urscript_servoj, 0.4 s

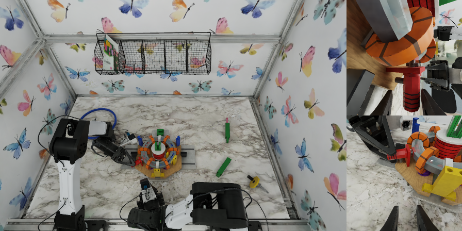R joints 88 109 43 15 57 45, 154 51 53, 85 31 -42, 35 -94 1, 28. L joints -7 132 78 -80 61 62, 263 132 54, -43 -82 -37, -39 -20 90, 41. Camera -122 -60 883, 63 0 -78, 0 -100 0
servoj([1.5278, 1.9080, 0.7556, 0.2568, 0.9945, 0.7858]) # right
rq_move(180) # right
servoj([-0.1146, 2.2954, 1.3616, -1.3938, 1.0593, 1.0813]) # left
rq_move(144) # left

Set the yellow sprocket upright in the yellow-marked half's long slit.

rq_move(179) # right
servoj([-0.1148, 2.2952, 1.3631, -1.4358, 1.0618, 1.0866]) # left
rq_move(142) # left
